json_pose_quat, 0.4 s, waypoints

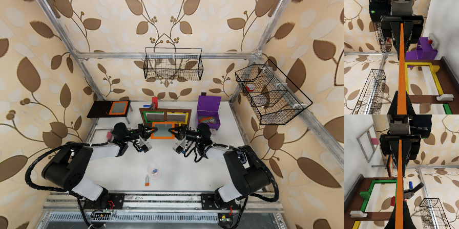R 314 -41 199, 26 96 -1, 0 1 100, 4. L 321 42 199, 27 -96 -1, -1 1 -100, 4. Camera -55 -54 801, 63 0 -78, 0 -100 0
{"right": {"position": [0.314, -0.041, 0.199], "rotation": [0.093, 0.096, 0.705, 0.697], "gripper": 0.004}, "left": {"position": [0.321, 0.042, 0.199], "rotation": [0.093, -0.096, 0.704, -0.697], "gripper": 0.004}}

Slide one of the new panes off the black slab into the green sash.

{"right": {"position": [0.314, -0.042, 0.199], "rotation": [0.091, 0.092, 0.705, 0.698], "gripper": 0.000}, "left": {"rotation": [0.097, -0.099, 0.702, -0.699], "gripper": 0.044}}
